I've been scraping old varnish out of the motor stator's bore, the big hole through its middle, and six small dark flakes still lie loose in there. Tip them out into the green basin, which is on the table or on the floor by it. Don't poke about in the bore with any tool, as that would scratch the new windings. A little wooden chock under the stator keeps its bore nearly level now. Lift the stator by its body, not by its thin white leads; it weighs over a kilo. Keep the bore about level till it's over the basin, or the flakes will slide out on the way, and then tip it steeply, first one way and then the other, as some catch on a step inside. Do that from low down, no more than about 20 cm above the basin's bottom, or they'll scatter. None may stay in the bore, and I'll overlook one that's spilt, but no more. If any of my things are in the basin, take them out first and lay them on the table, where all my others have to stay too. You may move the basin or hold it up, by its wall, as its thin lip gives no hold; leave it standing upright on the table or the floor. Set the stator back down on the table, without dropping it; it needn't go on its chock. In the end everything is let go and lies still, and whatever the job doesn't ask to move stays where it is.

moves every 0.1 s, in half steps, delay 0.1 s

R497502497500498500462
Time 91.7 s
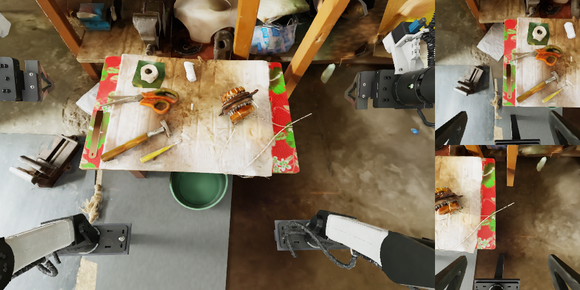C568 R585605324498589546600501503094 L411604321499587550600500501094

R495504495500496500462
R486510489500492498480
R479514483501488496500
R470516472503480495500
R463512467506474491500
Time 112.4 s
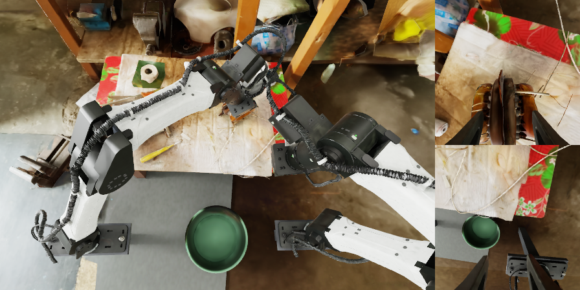C568 R547638296497598520600501509045 L527652349537584540545522413057

R567452540511520496500 L487512493495498505500
R569450539513518497500 L487514493495498505500
R571448537515516497500 L487512495494498507500
R572448535515516497500 L487514495496498507500
R571446537513514497500 L487512495496498507500
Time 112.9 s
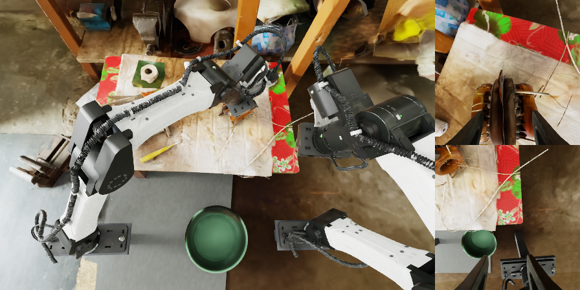C568 R562629305502596526600500490045 L527652349537584540545522413057

R569448537513514497500 L487512495496498507500
R567450538513514497500 L487512493494500507500
R563456537511514496500 L487512495496500507500
R542470530507508497500 L487512493494498507500
R534474531506506499500 L487514495496498507500
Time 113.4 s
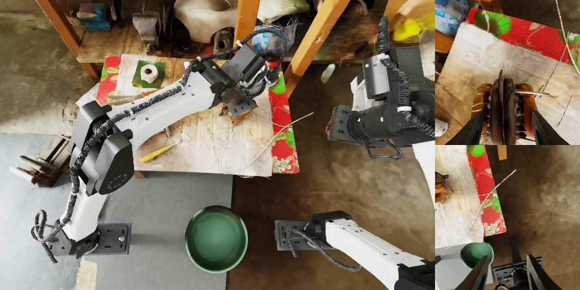C568 R575621310508594533597499478045 L527652349537584540545522413057

R530476530506504499500 L487512495494498507500
R534474531506508501500 L487514493494500507500
R524480528506504501500 L487512493494500507500
R517484525505504503500 L487512495496498507500
R513486524505502503500 L487512495496498507500
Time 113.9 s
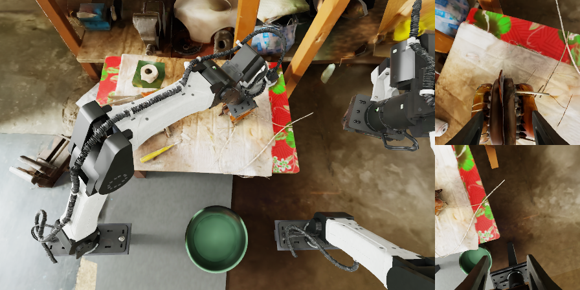C568 R582617313512593534596498472045 L527652349537584540545522413057

R512484526505502505500 L487514495496498507500
R512484526505502505500 L487514493494498507500
R511488523505502505500 L487512495494498507500
R509488523505502503500 L487512493494498507500
R509488523505502503500 L487512493496500507500
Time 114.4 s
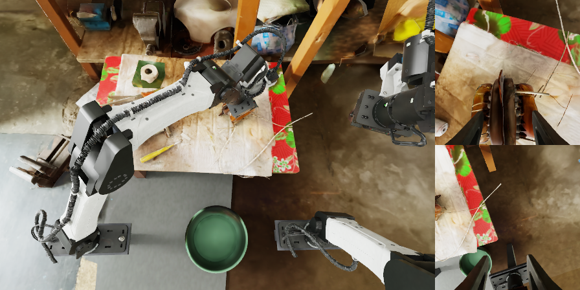C568 R585615314513593535595498470045 L527652349537584540545522413057

R505488522505502503500 L487512495496500507500
R504492519505502505500 L487512495494498507500
R500494518503500505500 L487512495494498507500
R500494518 L487512495494498507500
R500494518 L487512495496498507500
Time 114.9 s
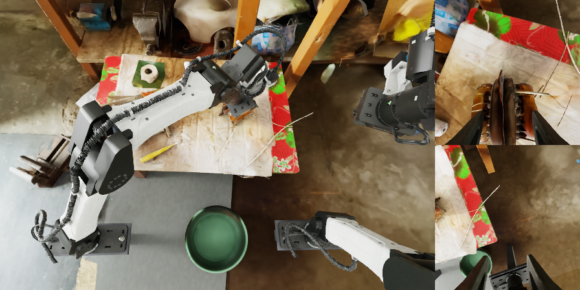C568 R586614315514592536595498468045 L527652349537584540545522413057

R500494518505500505500 L487512495497498505500
R499496514 L487512495496500507500
R497496512 L487514493494500507500
R500496510 L487512493494498507500
R500496510 L487512495494498507500
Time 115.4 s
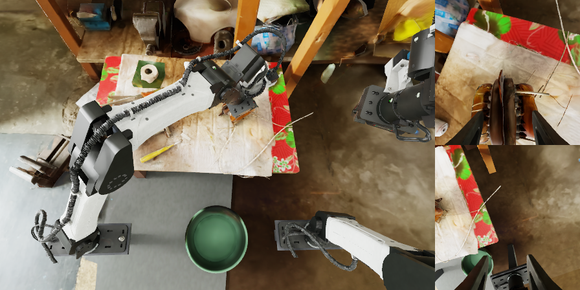C568 R586614316512593536595500468045 L527652349537584541545522413057

R502496511 L487512495496498507500
R502496509 L487512495496498507500
R501498506 L487514495496498507500
L487514493494500507500
L487512493494500507500
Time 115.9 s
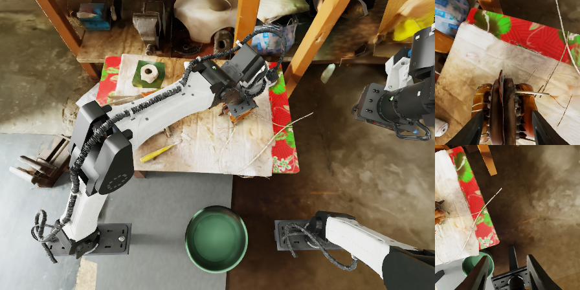C568 R586613317512592537595501468045 L527652349537584541545522413057

L487512495494498507500
L487512495496498507460
L487512495496498507460
L490514489494500507463
L493514486494500507474
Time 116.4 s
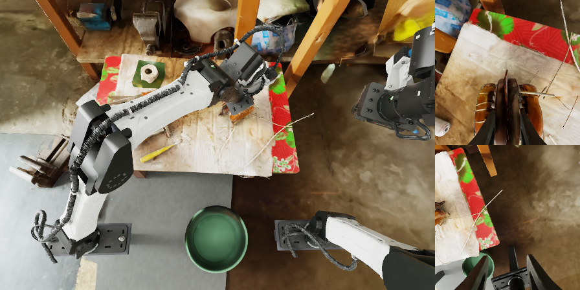C568 R586613317512592538595501468045 L526652350537583541545523414027

L493514486494500507474
L493514486494500507473
L493514486494500507490
L493514486494500507490
L493514486494500507490
L493514486494500507490
L493514488494500507490
L493514486494500507490
L493514488494500507490
L493514486494500507490
L506474501505500497490
L517434514515500487490
L527388525525500479490
L534344537534498469490
L535346535534498471490
L535348535532498470490
L539348536534500469490
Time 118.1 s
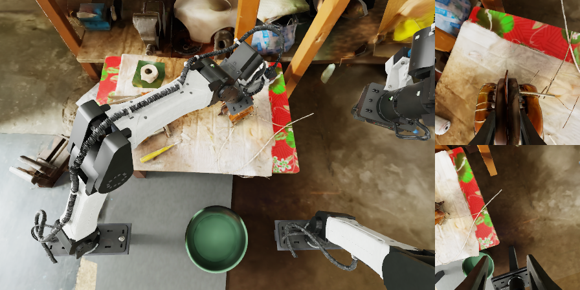C568 R586614317512592537595501468045 L525652350536584541545522414027

L539348536534500467490
L539348536534500467490
L539348536534500467490
L539350536534500467490
L541352536534500467490
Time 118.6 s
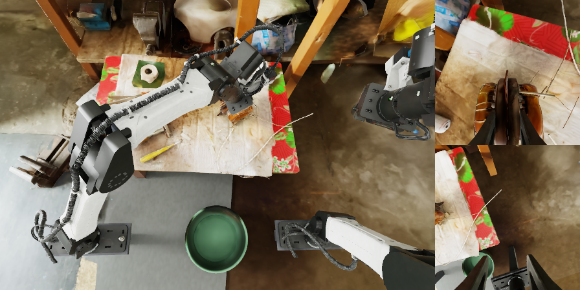C568 R586614317512592537595501468045 L525651349535585540545522414027

L542356539536500467490
L540336538536500461490
L533358533531500466490
L526348529527502465490
L516358518515504464490
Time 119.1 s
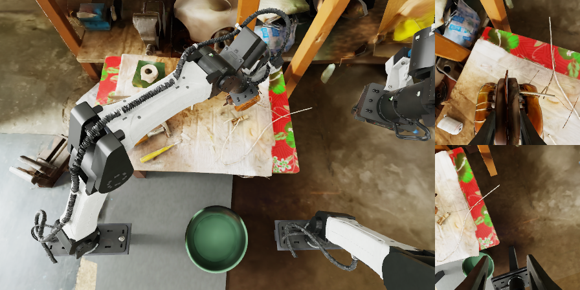C568 R586614317512592537595501468045 L528640353541579546547525415027

L506364510502508464490
L500384500494512466490
L496402491485514468490
L503428486486514472490
L514448483486514474490
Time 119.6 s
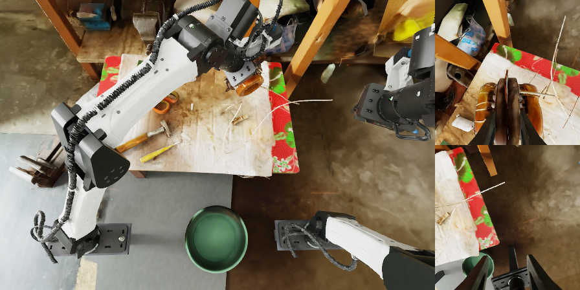C568 R586614317512592537595501468045 L524621355551575543549516414027

L526472484491512477490
L532482485492512480490
L537486492496510481490
L536482496498508481490
L537480500501508480490
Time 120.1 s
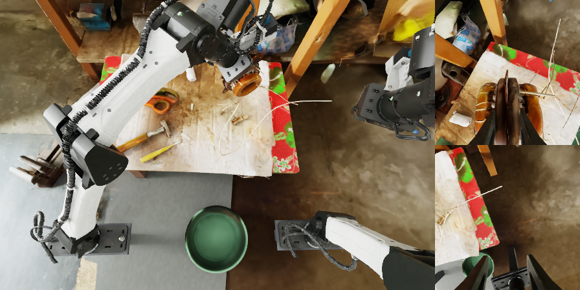C568 R586614317512592537595501468045 L522620353552576538547512413027

L539478501501508480490
L536478502503508480490
L534478506504506482490
L529482509508504485490
L524484512507502487490
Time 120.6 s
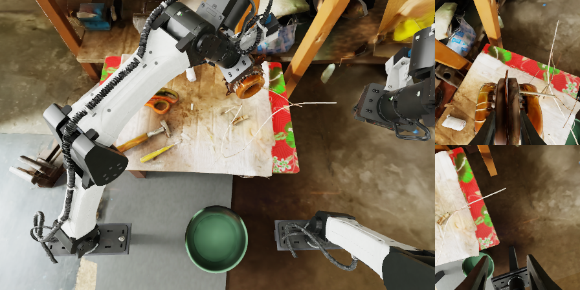C568 R586614317512592537595501468045 L524619352556575535546507411027

L518488512508502492490
L510496509505500495490
L507502506
L503504505
L503504507
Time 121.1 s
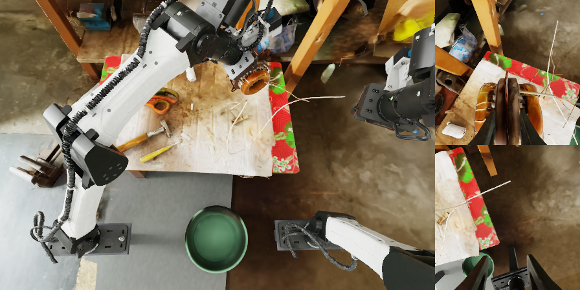C568 R586614317512592537595501468045 L526617353559572536546507411027

L503504507
L503504505
L503504505
L500506500502502500490
L499504498500504500490
L492504484500508502490
L488498471500512502490
L479500448497520503490
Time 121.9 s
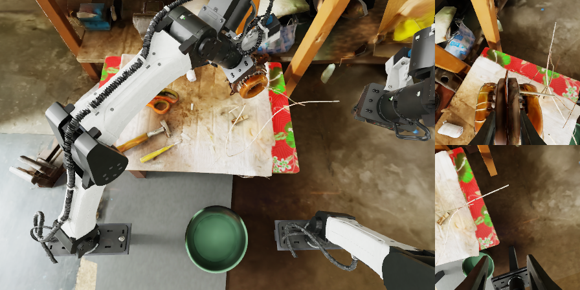C568 R586614317512592537595501468045 L526624353558575533545505411027

L467486431497526503490
L461464413498532500490
L459446404499534496490
L469434423502528492490
L467446420499530494490
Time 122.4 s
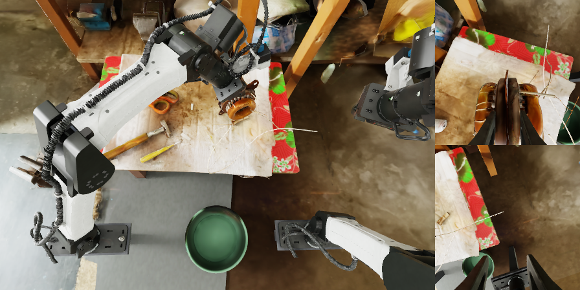C568 R586614317512592537595501468045 L521632342555581521534501406027

L463468413494532499490
L463486419491528502490
L458498408485528505490
L454502399482530506490
L458496408485526505490
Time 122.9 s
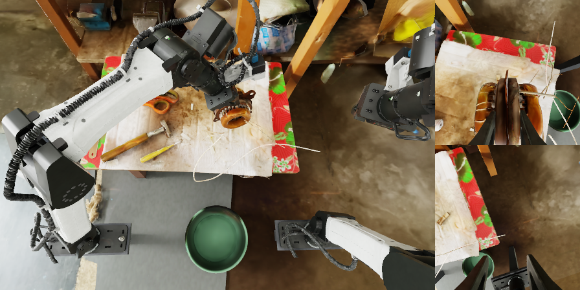C568 R586614317512592537595501468045 L516631332557581513521500402027

L458492400483528504490
L456492389483530504490
L454498374480530506490
L452504363480530508490
L459506359480530508490
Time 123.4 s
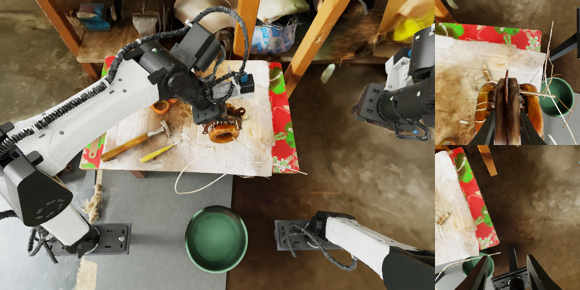C568 R586614317512592537595501468045 L510633322556583506512500401027

L464510356480530508490
L463512360480528508490
L462514366480526508490
L460514371482526508490
L461516376482526508490
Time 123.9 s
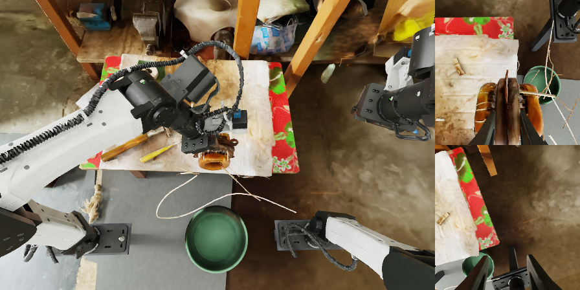C568 R586614317512592537595501468045 L506635302553585498499498400027

L461518378484524508490
L461522378484524508490
L462530382483522510490
L465536389483518510490
L470546399483514510490
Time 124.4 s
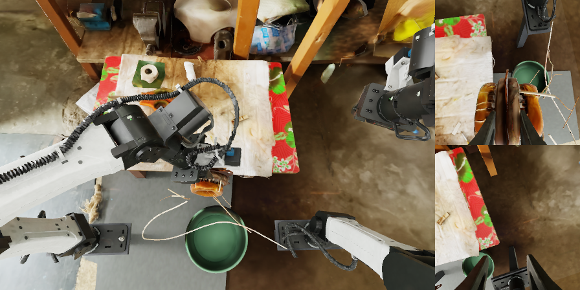C568 R586614317512592537595501468045 L503637287553584492488499401027

L477552406485510511490
L485560414488508509490
L492562422488504505490
L496566429491502504490
L501564434491500502490
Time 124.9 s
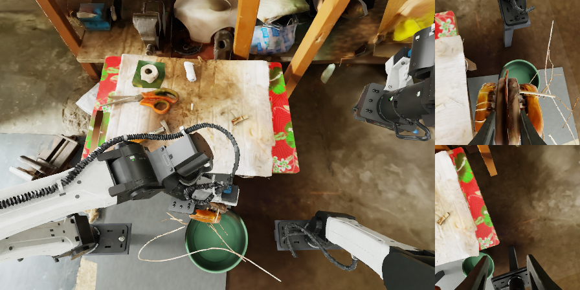C568 R586614317512592537595501468045 L503648271554583487480497402027

L506562440494500501490
L507560442494500499490
L509560445495500497490
L511560445497500495490
L512562449497500495490
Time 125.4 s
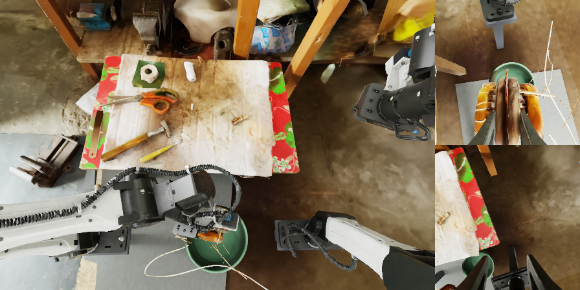C568 R586614317512592537595501468045 L506658261556582486478498402027

L512566456496502493490
L514574466496502493490
L513584472496504493490
L510592476495508495490
L506594477494512492490
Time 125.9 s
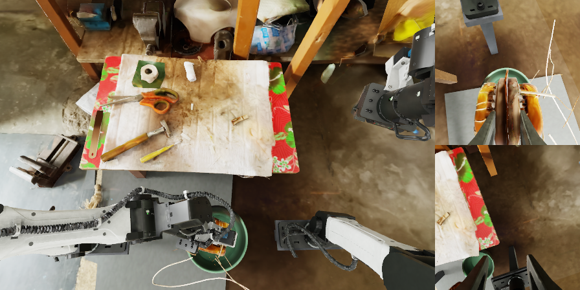C568 R586614317512592537595501468045 L507670253561577483475499403027

L504592476492514490490
L504588472491518486490
L503582472490520481490
L501578471490522479490
L504570474491520475490
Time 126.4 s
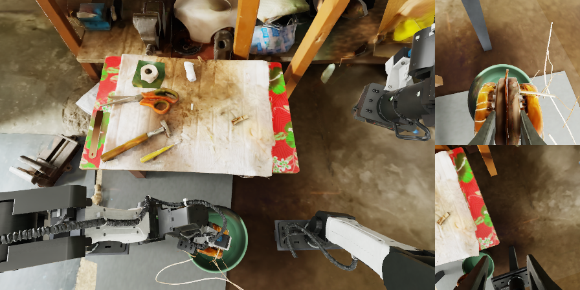C568 R586614317512592537595501468045 L507691250564574478470497405027

L507560481494518474490
L507538487495514476490
L507526489495514476490
L505520489495514478490
L499524485494514480490
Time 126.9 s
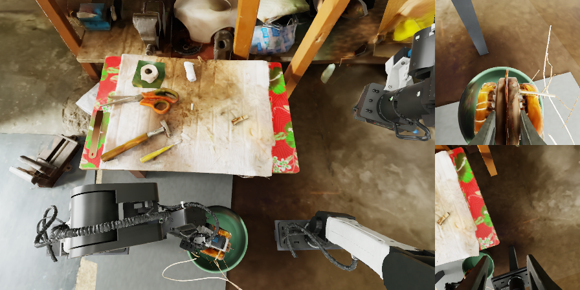C568 R586614317512592537595501468045 L510700250571566474466499406027

L492524484495512488490
L493520484494512490490
L497516487496512489490
L502516490497510487490
L500514490496510489490
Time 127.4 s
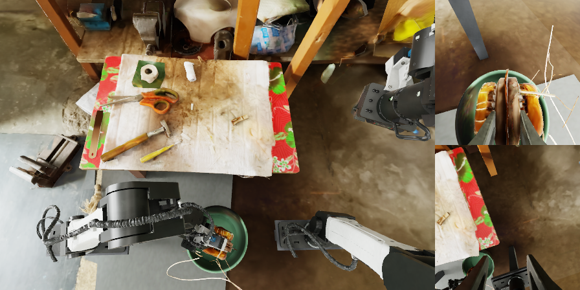C568 R586614317512592537595501468045 L510704250573562473465501406027

L498512491496510489490
L497510493498508489490
L496508491498508491490
L492506490497510495490
L488506489497510497490
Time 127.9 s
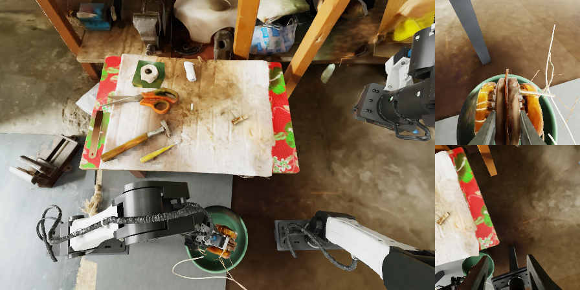C568 R586614317512592537595501468045 L513705251577559474465503406027

L486508489497510497490
L484508488496508499490
L483508486496508499490
L485508486498508500490
L488504489499506498490
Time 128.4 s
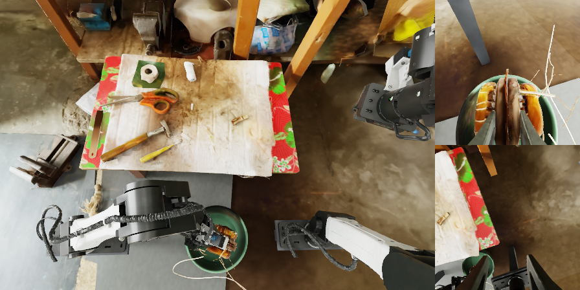C568 R586614317512592537595501468045 L513706250576559472464502407027

L493496494
L499492498
L502488500501500494490
L506488501502500492490
L507488504502500492490
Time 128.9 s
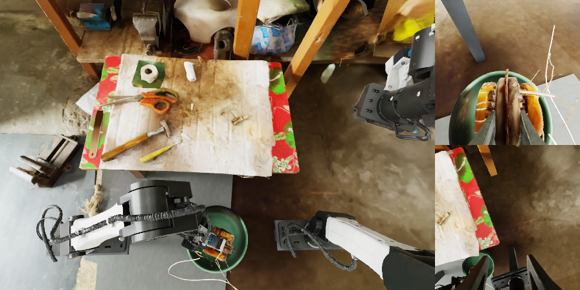C568 R586614317512592537595501468045 L510707249574560469462500408027

L509488504502500492490
L510488502502500492490
L510488502501500494490
L510488500501500494490
L510488500501500494490
L515488506493496494490
L519486508484492496490
L522486509480488497490
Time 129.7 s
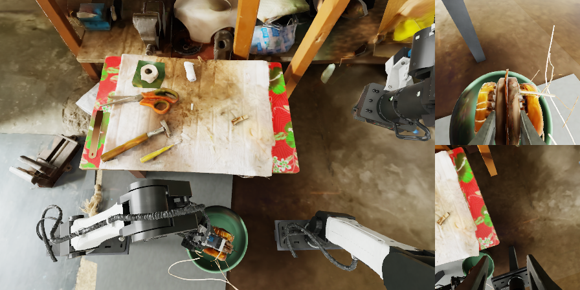C568 R586614317512592537595501468045 L510707249574559469462499407027

L528486513474484498490
L532486512469482499490
L532486512467482500490
L527486508460478505490
L521486505455474510490
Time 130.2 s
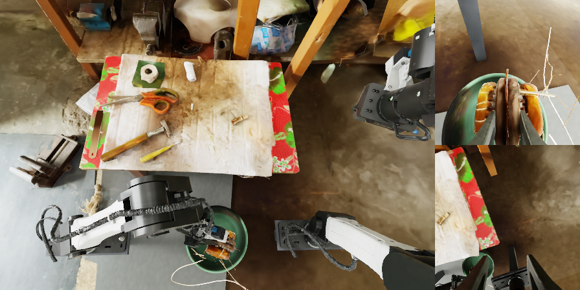C568 R586614317512592537595501468045 L513706251576556468473484405027

L516490500434464519490
L515490497415454527490
L515492497400446532490
L515492499393442534490
L515490499389440534490
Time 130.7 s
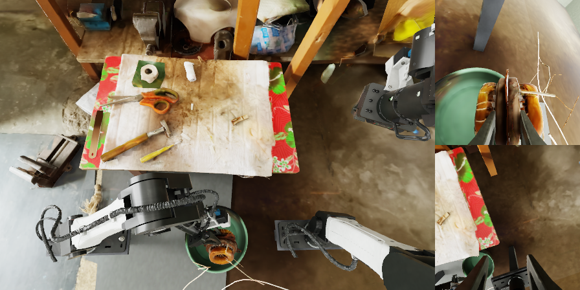C568 R586614317512592537595501468045 L513706252576555466500448415027

L515486497389440534490
L519482496401448526490
L521478497415458519490
L523476499458482503490
L523472499495502486490
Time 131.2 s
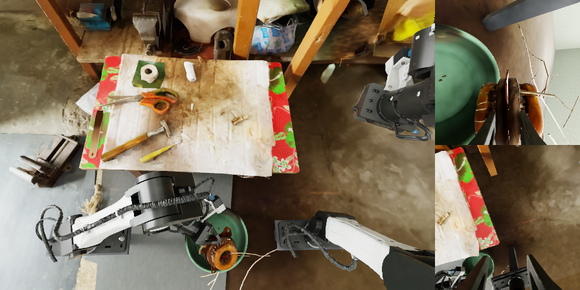C568 R586614317512592537595501468045 L512708251576555464539418458027

L523472499538526470490
L523474499567544460490
L521474499587556453490
L521474499600562452490
L520476501606564451490
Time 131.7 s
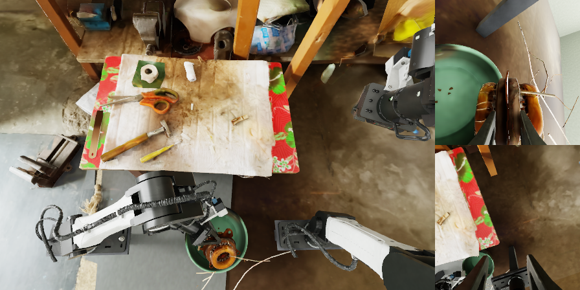C568 R586614317512592537595501468045 L512708251576554464514433427027

L520476503610564452490
L520476501612564452490
L519476498612564452490
L517478498614564453490
L515478499614564453490
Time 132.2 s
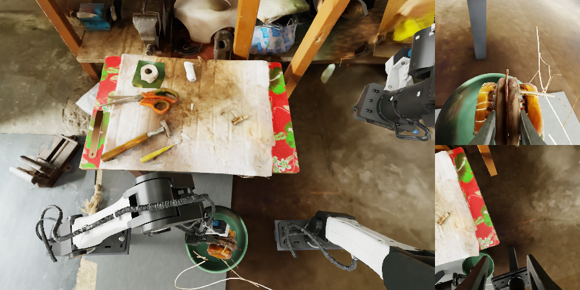C568 R586614317512592537595501468045 L513708252577555468471484406027

L516476504616564451490
L519474507617564447490
L523470507620562446490
L525468508620562442490
L529466509623564441490
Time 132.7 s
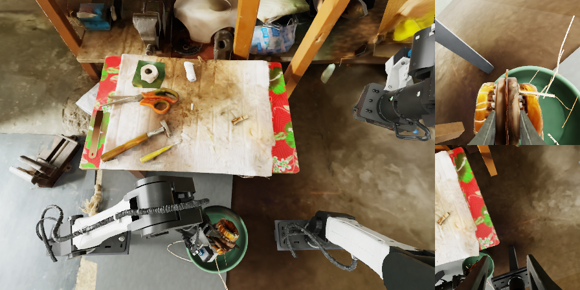C568 R586614317512592537595501468045 L511709251576558470438551441027

L532462512624566435490
L536462515611556438490
L538460515596546440490
L540454514570530449490
L546444515550518452490
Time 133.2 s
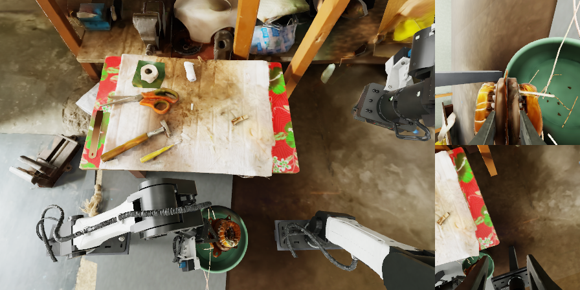C568 R586614317512592537595501468045 L509712250574561470436577497027

L552438516535508455490
L554438517529504457490
L554438517524500458490
L554438517522500458490
L552436516520498459490
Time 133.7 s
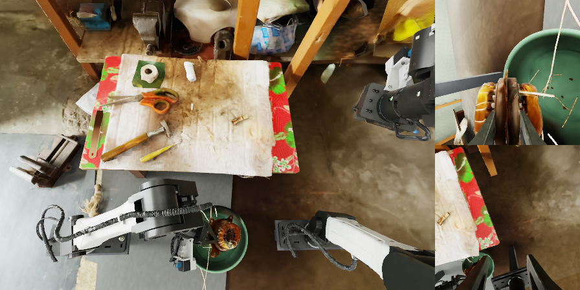C568 R586614317512592537595501468045 L509712250574561471437578506027

L552434516516498459490
L552434516514498460490
L552432514512498460490
L550432514510500459490
L551432512508500459490
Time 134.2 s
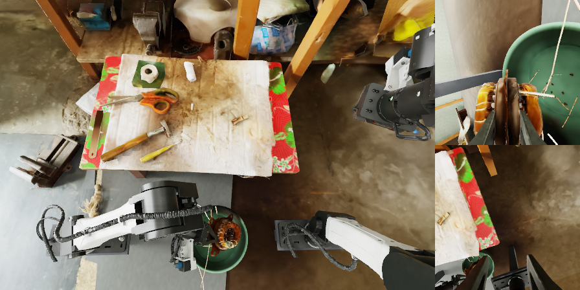C568 R586614317512592537595501468045 L509713251574562474437578509027

L551432510508500459490
L551432510508500459490
L551430512508500459490
L553428512508500459490
L553428510508500459490
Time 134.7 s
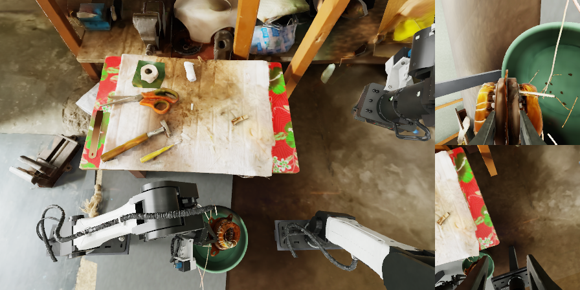C568 R586614317512592537595501468045 L508713250573563474437577509027

L553428510508500459490
L553428510494490464490
L553428512481482467490
L553428512454464477490
L553428510434450482490
L553428510418438489490
